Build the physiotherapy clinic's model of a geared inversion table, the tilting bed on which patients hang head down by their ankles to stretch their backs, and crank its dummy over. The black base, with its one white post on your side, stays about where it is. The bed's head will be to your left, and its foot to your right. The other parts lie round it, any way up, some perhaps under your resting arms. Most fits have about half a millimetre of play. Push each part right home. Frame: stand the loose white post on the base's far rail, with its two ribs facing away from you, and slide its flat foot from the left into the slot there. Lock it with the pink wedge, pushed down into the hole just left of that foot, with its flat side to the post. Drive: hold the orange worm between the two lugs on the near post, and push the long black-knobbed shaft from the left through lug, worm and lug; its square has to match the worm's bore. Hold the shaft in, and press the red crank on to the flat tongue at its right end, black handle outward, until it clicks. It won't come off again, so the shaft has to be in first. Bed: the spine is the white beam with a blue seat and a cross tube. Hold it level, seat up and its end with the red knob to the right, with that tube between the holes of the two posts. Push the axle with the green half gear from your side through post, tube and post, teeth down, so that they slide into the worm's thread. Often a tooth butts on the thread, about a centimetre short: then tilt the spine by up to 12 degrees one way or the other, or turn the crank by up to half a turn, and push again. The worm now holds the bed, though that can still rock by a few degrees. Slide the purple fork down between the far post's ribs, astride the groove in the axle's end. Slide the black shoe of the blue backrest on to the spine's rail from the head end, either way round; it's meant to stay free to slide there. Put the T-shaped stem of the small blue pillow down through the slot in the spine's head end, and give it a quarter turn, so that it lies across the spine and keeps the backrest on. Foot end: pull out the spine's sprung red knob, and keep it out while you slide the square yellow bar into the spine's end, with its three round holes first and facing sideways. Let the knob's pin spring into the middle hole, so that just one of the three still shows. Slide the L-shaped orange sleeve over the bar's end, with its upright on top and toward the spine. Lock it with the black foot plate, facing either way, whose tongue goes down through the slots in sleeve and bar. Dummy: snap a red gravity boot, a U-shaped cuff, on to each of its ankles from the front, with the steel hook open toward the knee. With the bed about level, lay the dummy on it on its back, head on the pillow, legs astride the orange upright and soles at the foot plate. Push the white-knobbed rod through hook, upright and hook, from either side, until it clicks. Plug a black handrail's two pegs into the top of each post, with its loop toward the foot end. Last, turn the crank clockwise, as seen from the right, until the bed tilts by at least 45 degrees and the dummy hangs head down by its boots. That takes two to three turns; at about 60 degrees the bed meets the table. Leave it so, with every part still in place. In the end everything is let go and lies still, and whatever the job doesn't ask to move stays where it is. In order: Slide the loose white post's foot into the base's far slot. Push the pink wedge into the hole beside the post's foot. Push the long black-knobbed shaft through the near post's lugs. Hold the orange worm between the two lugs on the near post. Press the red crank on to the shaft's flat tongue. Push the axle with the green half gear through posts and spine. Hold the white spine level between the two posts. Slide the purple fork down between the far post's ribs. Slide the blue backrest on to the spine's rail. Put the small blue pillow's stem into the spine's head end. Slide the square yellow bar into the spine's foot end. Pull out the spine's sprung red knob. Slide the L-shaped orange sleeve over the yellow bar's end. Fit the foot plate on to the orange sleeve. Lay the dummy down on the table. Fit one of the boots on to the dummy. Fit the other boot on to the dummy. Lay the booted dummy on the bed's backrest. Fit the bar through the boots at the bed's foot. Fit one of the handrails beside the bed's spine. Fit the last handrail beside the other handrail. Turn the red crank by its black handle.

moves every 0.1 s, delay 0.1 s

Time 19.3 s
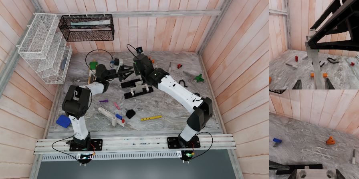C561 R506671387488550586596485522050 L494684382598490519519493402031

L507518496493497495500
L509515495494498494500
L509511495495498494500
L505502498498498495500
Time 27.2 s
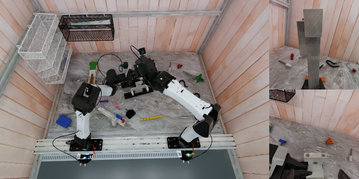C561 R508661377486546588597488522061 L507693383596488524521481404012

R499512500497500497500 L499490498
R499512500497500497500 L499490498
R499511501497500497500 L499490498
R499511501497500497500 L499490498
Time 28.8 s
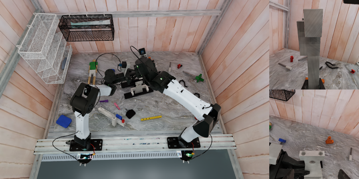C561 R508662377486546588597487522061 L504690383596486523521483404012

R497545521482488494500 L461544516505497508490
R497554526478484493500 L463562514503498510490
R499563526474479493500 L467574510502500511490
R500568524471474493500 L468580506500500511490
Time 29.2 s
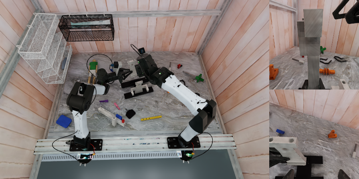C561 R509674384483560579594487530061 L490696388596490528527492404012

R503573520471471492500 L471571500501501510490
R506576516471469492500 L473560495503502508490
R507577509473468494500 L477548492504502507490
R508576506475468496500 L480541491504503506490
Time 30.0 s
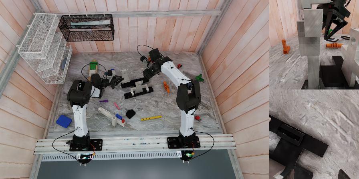C561 R520717396469590531571500570061 L476717389595498530530502405012

R503545495489483507500 L501520499495501502490
R502537494491485507500 L501520499495501502490
R498521497495490505500 L500520499495501502490
R495510500499494503500 L501520499494501501490
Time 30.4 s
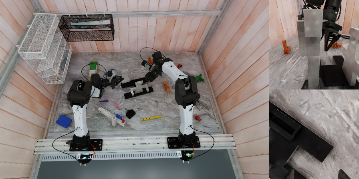C561 R522729397463591519561508579061 L476717389595498530530504405012

R495506499499496502500 L501520499494501501490
R496506499498497502500 L501520498494501501490
R498506497497497502500 L500520499494501501490
R499507497497498502500 L500520499494501501490
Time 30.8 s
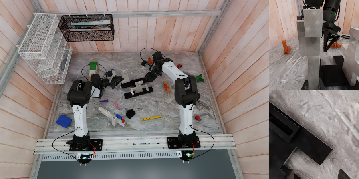C561 R522729398462590520560507580061 L476717389595498530530504405012

R499507497497498502500 L500520499494501501490
R498507496497498502500 L501520498494501501490
R498507495496498502500 L501520498494501501490
R499507495496498502500 L501518498495501501490
R499508495496498501500 L500516499495501501490
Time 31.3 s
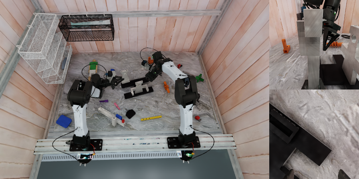C561 R522729398462590521560507580061 L476718389595499530530503405012

R499507495496498501500 L500515499495501501490
R499507495496498501500 L501515499495501501490
R500507495496498501500 L501515499495501501490
R500507495496498501500 L501515499495501501490
R499507495496498501500 L500515499495501501490
R499507495496498501500 L500515499495501501490
R500507495496498501500 L500514500496501501490
R500507495496498502500 L501511499496501501490
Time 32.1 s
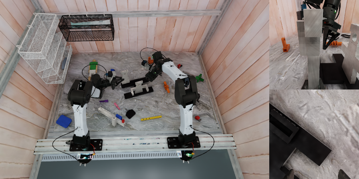C561 R522729398462590521560507580061 L476719389595499530530502405012

R500507495496498501500 L501510499497501501490
R499507495496498501500 L501510499497501501490
R499507495496498502500 L500510500497501501490
R500508495496498501500 L500509500497501501490
R499507495496498501500 L500509500497501501490
R499508494496498501500 L501509500497501501490
R499507495496498502500 L501509499
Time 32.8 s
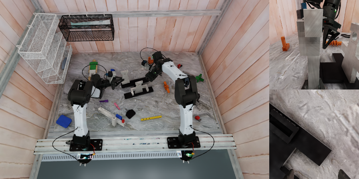C561 R522729398462590521560507580061 L476720389595500530530501405012

R499507495496498502500 L501509500
R499507495496498501500 L500508500
R499507495496498501500 L500508500
R499508495496498501500 L500508500
R500507495496498501500 L501508499
R499507495496498502500 L501508499
R499508495496498501500 L501508500
R500507495496498501500 L500507500
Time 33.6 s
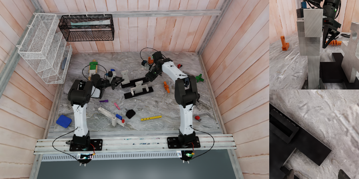C561 R522729398462590521560507580061 L476720389596500530530501404012

R500507495496498501500 L500507500
R499507495496498501500 L500507500
R500508495496498501500 L501506500
R500507495496498501500 L501506500
R500507495496498501500 L501506500
R499507495496498501500 L500506500
R499507495496498501500 L500506500
R500507495496498502500 L500506500
R499507495496498502500 L501504500
R500508495496498501500 L501504500
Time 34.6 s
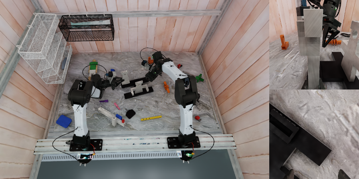C561 R522729398462590521560507580061 L476721389596501529529500404012

R499507494496498501500 L500503500
R499507495496498501500 L502510499
R500507495496498501500 L505516499
R500507495496498501500 L506518499
R500507495496498501500 L506515500
R499507495496498501500 L507507500
R499507495496498501500 L507507501
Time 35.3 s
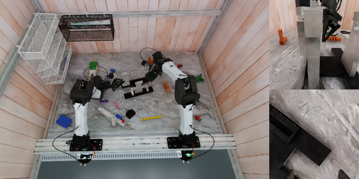C561 R522729398462590521560507580061 L477726389596502529529498404012

R499507495496498501500 L506504500
R499507495496498502500 L504502501501500500490
R499507495496498502500 L503502500
R499507495496498502500 L503502500
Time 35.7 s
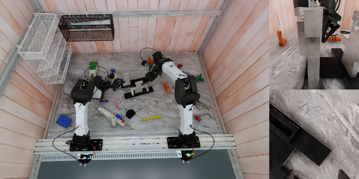C561 R522729398462590521559507580061 L478726389596501528528500404012

R498507494496498501500 L503502500
R498507494496498501500 L503502500
R498507494496498501500 L503502500
R499507495496499501500 L502502500
R499507495496499501500 L501502501
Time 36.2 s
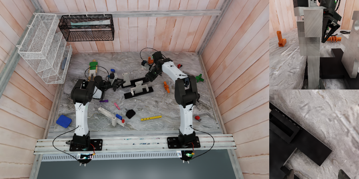C561 R522729398461590520559507581061 L478726389596501528528500404012

R499507495496499501500 L500502501
R499507495496499501500 L500502501
R499507495496499501500 L500502500
R499507495496499501500
R499507495496499501500
R499507496497499500500 L500502500
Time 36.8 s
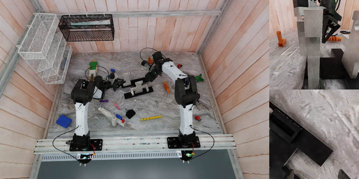C561 R521729398461590519558508581061 L478726389596501528528500404012

R499505497
hold
hold
hold
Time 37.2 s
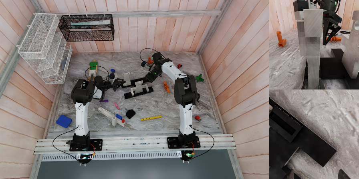C561 R521731397461590517558510581061 L479726389596501528528500404012

L500501501
L501500502500499499490
L501500502
L501499503500499498490
L502499502
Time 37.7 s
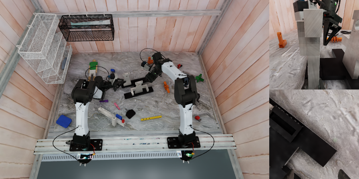C561 R521731397461590517558510581061 L479726389596500528528502404012

L503499502
L504499502
L505499502
L507499502
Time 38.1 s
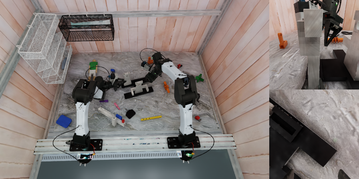C561 R521731397461590517558510581061 L479726389596499529529502404012

L510499502
L512499503
L515499503
L514499503
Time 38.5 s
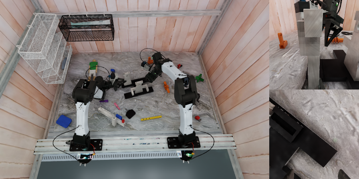C561 R521731397461590517558510581061 L480726390596499529529501404012

L513499502
L511499501
L510499500
L510499500
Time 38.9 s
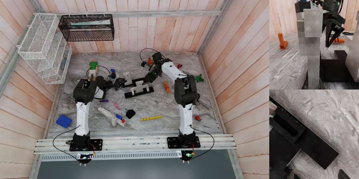C561 R521731397461590517558510581061 L481726390595499530530502405012

L510499500
L510499500
L510499500
L509499500
L506499499
L504500497
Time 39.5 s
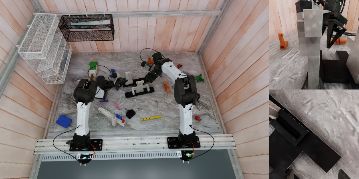C561 R521731397461590517558510581061 L482726391595499531531501405012

L502500496
L502499496
L501499496
L501500496
L502499496
L502500496
L501499496
L501499496
L502499496
L502500496
L502500495
L503500494
L503501493499501500490
L503501492
L503501491
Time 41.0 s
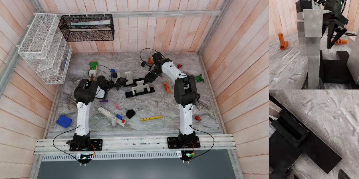C561 R521731397461590517558510581061 L483726392595499531531501405012

L503501491
L503501491
L502501492498502500490
L502501493498503500490
L502501494498504500490
L502501495499504500490
L502500496499505500490
L502500497499505500490
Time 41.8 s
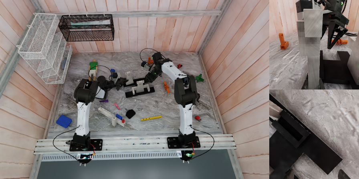C561 R521731397461590517558510581061 L483726392595499532532501405012

L502500497499505500490
L501500496499504500490
L500500495499504500490
L500500495499503500490
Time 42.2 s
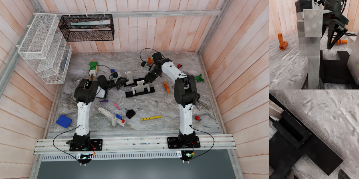C561 R521731397461590517558510581061 L484726392595499531531501405012

L500500495499503500490
L500500495499503500490
L500500495499503500490
L500500495499503500490
L500500496
L500500496
L500500496
L500500496
L500500496
L500500496
L499501496499501500490
L498502497498499500490
L497503497498498501490
L496504497497497501490
L497504496497497501490
L497505495497498501490
L498505495496500501490
L498505494496500501490
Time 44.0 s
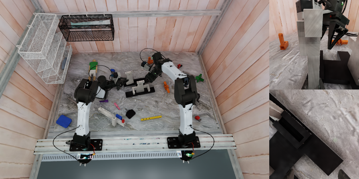C561 R521731397461590517558510581061 L484726392595499532532500405012

L499505493496501501490
L499506492496501501490
L501505493496502501490
L502504493497503501490
L503503494497503501490
L504502494498504501490
L505501495498504501490
L506500495499505501490
L505500495499505501490
L505500495499504501490
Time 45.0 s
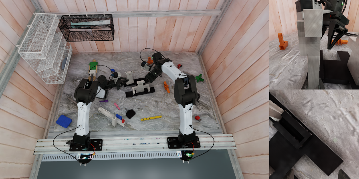C561 R521731397461590517558510581061 L484726392595499531531500405012

L504500494499504501490
L504500494500503500490
L504500494500503500490
L504500494500503501490
L504500494500503501490
L504500494500503501490
L504500494499503500490
L504500494499503500490
L504500494500503501490
L504500494500503501490
L504500494500503501490
L502500498500500501490
L499500501500497501490
L498500502500496501490
L497500503500495501490
L495500503500494501490
L494500503500493501490
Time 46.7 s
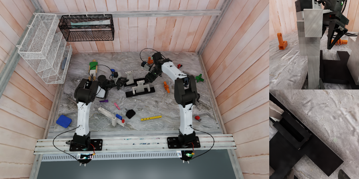C561 R521731397461590517558510581061 L484726392595500531531500405012

L496500502500493501490
L497500501500493501490
L497500501500493501490
L497500501500493501490
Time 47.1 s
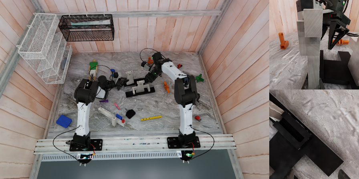C561 R521731397461590517558510581061 L484726392594500533533500406012

L497500502500493501490
L497500502500493501490
L497500501500493501490
L498500501500492501490
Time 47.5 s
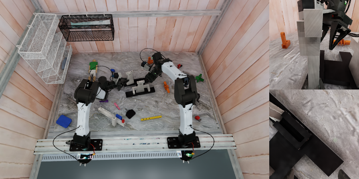C561 R521731397461590517558510581061 L484726392593500536536500407012

L499500499500495501490
L499501497500498501490
L499501498
L499501498
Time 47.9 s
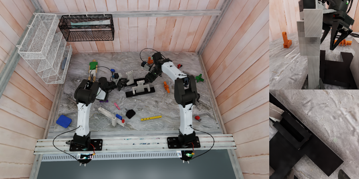C561 R521731397461590517558510581061 L485726391592500539539500408012

hold
hold
hold
hold
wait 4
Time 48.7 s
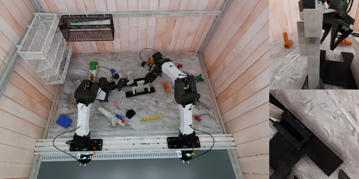C561 R521731397461590517558510581061 L485726391592501540540501408012

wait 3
L498501499498501499490
L498501497498503499490
L498501496498503499490
L499501496498504499490
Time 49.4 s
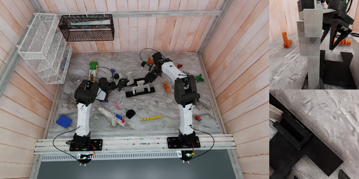C561 R521731397461590517558510581061 L485726391592501540540501408012

L499501495498504499490
L499501494498505499490
L500501494499504500490
L501501494500504500490
L501501494500504500490
L501501494499504500490
L500501495499505500490
L499501496498506499490
L499501496498506500490
L499501497498507500490
L499501497498507500490
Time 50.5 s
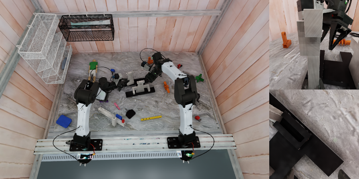C561 R521731397461590517558510581061 L485726391592501539539500408012

L499501498498507500490
L500502498499507500490
L500502498500507500490
L500502498500506500490
